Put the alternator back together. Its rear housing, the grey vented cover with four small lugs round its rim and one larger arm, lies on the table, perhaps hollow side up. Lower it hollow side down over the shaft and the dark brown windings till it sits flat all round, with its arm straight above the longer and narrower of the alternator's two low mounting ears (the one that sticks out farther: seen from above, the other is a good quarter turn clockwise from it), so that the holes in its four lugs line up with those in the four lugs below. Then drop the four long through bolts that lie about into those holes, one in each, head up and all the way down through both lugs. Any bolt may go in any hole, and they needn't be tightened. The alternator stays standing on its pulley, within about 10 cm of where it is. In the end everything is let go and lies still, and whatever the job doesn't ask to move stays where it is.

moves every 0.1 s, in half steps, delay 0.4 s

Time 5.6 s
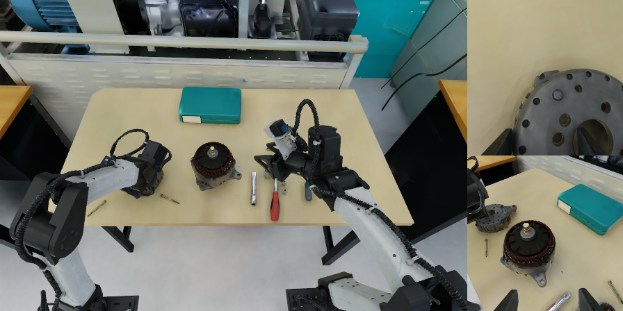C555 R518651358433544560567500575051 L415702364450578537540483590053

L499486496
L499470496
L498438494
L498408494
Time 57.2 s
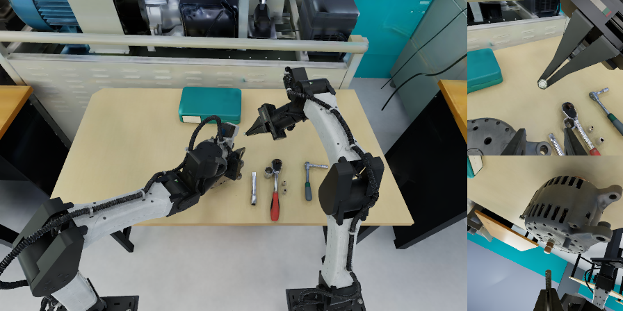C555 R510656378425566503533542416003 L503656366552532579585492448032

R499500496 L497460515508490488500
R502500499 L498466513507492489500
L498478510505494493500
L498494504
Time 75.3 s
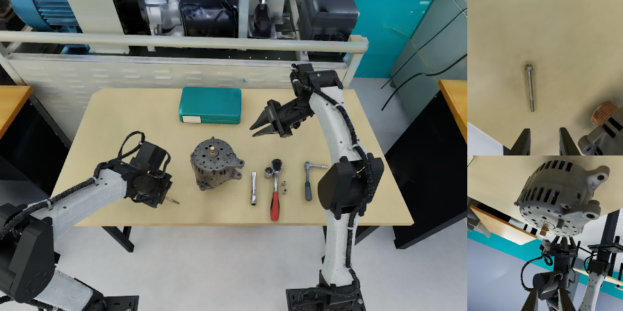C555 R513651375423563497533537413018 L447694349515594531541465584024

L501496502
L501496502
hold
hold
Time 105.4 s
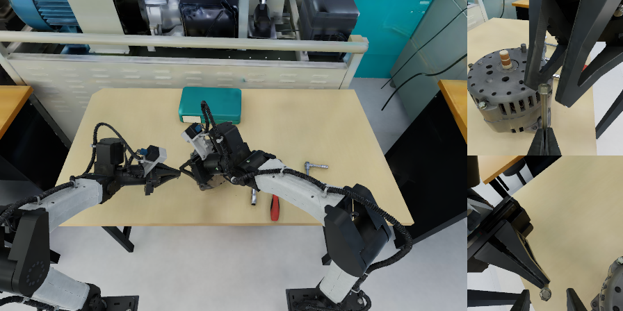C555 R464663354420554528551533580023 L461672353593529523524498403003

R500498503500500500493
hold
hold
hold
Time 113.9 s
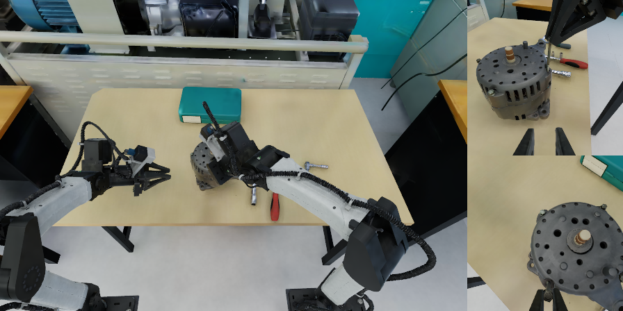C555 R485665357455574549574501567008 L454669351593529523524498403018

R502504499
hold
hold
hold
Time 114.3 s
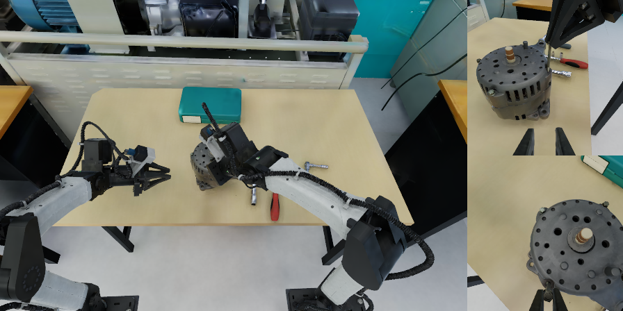C555 R485666357455575549574501567008 L454669351593529523524498403018

R497504497
R495508494497498497493
R493514495
R492518497495498497493
R490520495495498497493
R492520494495498497493
R493514495
R493510495497498497493
R492508494
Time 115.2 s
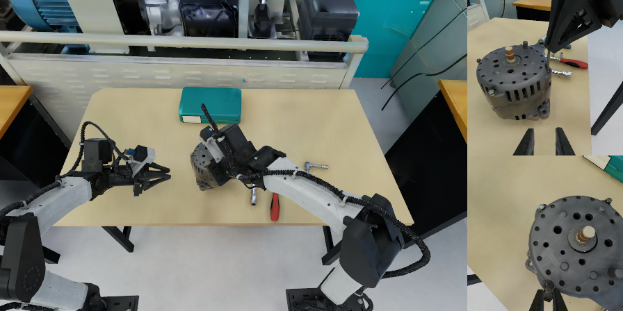C555 R485668357457576548574501567008 L454669351593529523524498403018

R493504492
R493500492
R495500494
R495500494
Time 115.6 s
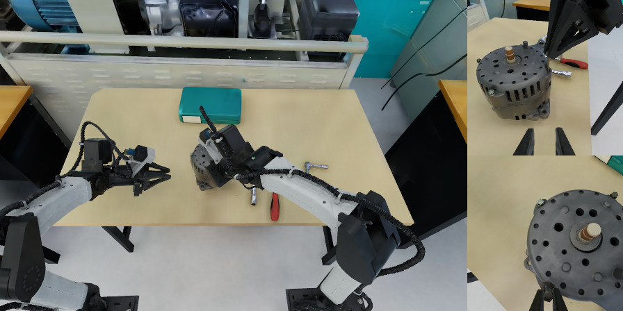C555 R485671357458578546574500567008 L454669351593529523524498403018

R495500494
R496500495
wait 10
R500500497500500500517
R500500497500500500517
R500500497500500500514
hold
R503500503
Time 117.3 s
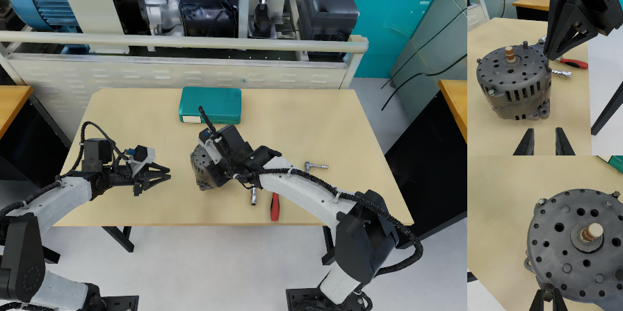C555 R485671357458578546574500567009 L454669351593529523524498403018

hold
R506484498
R510470494
R513460491
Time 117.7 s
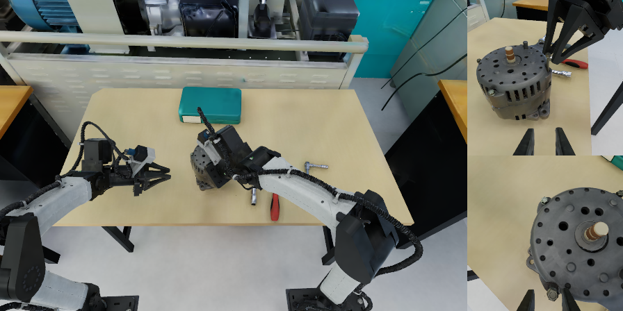C555 R484671357458579545574500567023 L454669351593529523524498403018

R513448491
R517440498501502504527
R522432507500504503527
R533428527496510498514
R546434545491514492500
R548464543488512489500
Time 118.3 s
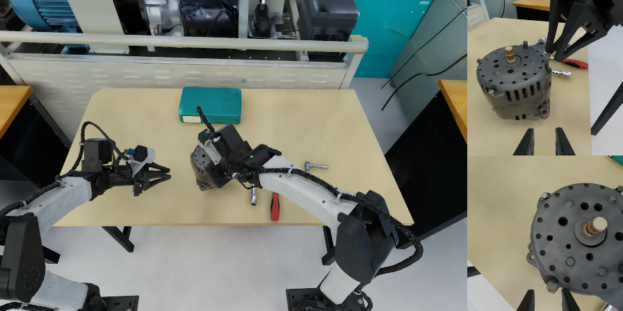C555 R485670356460580544574500567030 L454669351593529523524498403018

R543504526484510485500
R533526501483504486500
R522520495488500489500
R516506500495500494500
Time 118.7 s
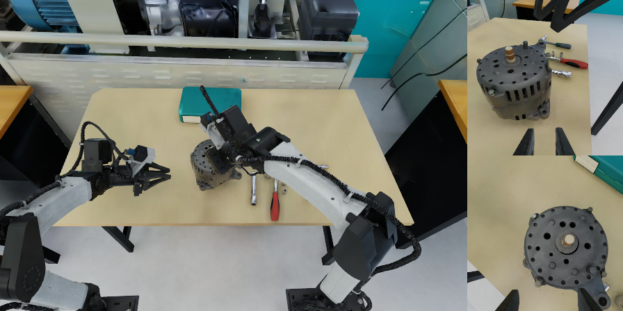C555 R488657361461579547577500564050 L454669351593529523524498403018

R511498504
R510496505
R508498506
R508500506
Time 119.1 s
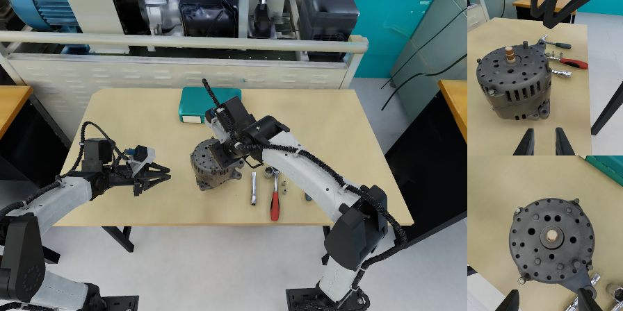C555 R491659362467584542579500562050 L454669351593529523524498403018

R504502505
R501502502
hold
hold
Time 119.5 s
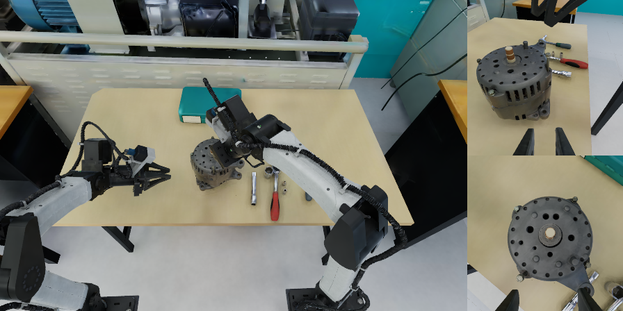C555 R492659362467585542579500561050 L454669351593529523524498403018

hold
R510502502500490503488 L513496500495494507532
R520506504501482504488 L524492498492488515532
R546512505509458511493 L546466492488468529517
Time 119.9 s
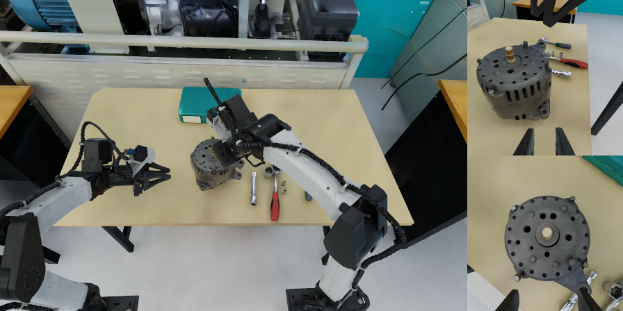C555 R492659363468585542579500562050 L454669351593529523524498403018

R565516502514438517500 L561438485486448539500
R573498493531424526500 L548418480486434533500
R562468492548414535500 L523418483487422525500
R535458483557416536500 L488454495485428516500
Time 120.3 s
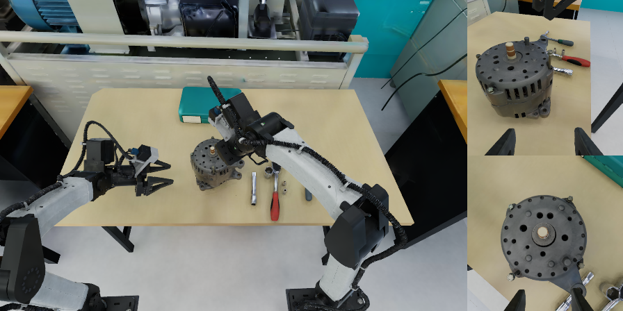C555 R495661364466585540576500565039 L456670351591534525527497404050

R515460484558420534500 L473482502484438511500
R485474486545438528500 L471502509487456509500
R468488490528454521500 L477504507491472505500
R464486492519470516500 L483498504495482504500
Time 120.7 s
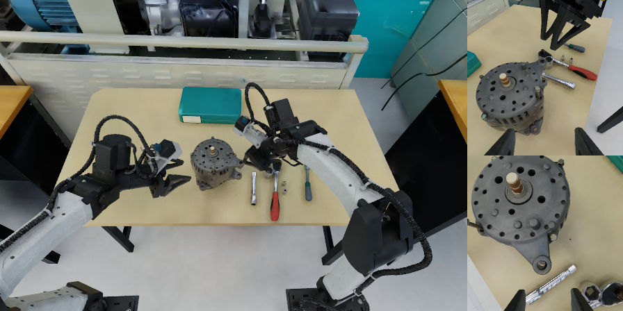C555 R512668365451581532556502583039 L468654345578545543547503412050

R469490492512480511500 L489492502500490503500
R478494493506488510500 L493488501501494502500
R481498493505490509500 L496486498
R482498494502492509500 L499486498
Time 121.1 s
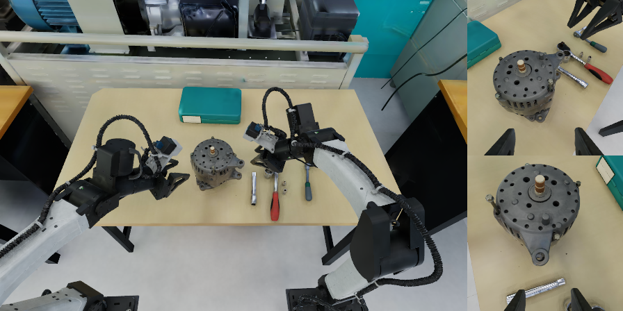C555 R514666364436570530534492594039 L466655346567551554563500423050

R482500492502492509500 L499490498
R486502493500494506500 L500494500
R492504494
R495502497
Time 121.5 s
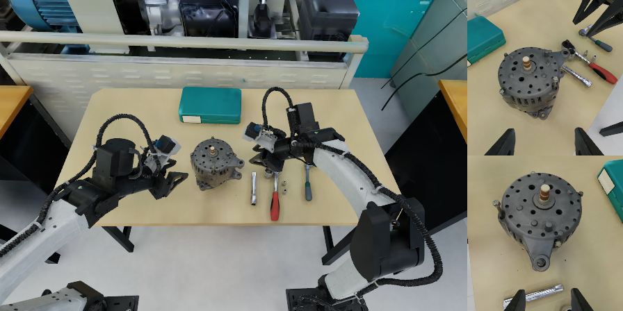C555 R513665364433568530530489595039 L465654346564552556566500425050

R496502495
R497504497
R497504497
hold
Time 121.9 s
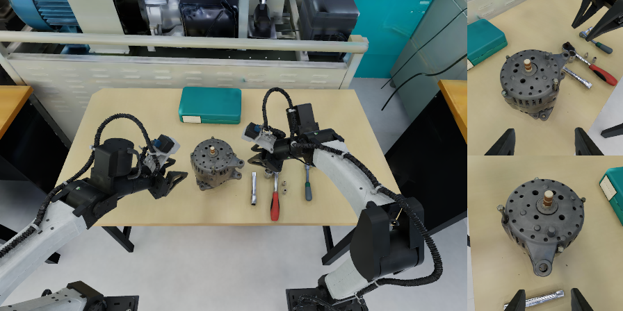C555 R512665364430566528529489595039 L465653346564552557566500425050

hold
hold
hold
R493520504496500498500
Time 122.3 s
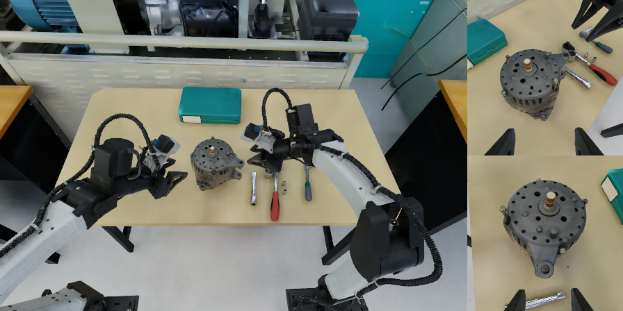C555 R511665364430566528528489595039 L465653346564552557566500425050

R482536507492496497500
R471556512488494495500
R466564516485492495500
R470546518490494495500
R476522521496496498500
R482504518
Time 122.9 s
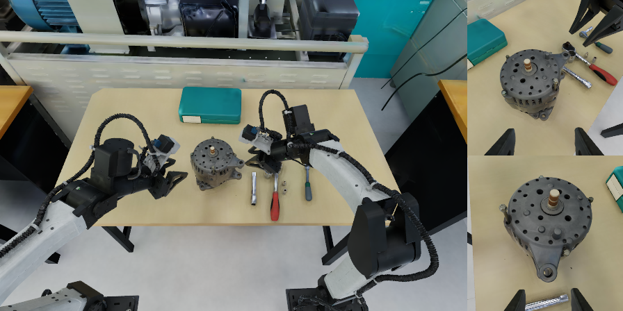C555 R510667364430567526527491596039 L465653346564552557566500425050

R483498520503498500500
R490490519
R492486518
R496482514
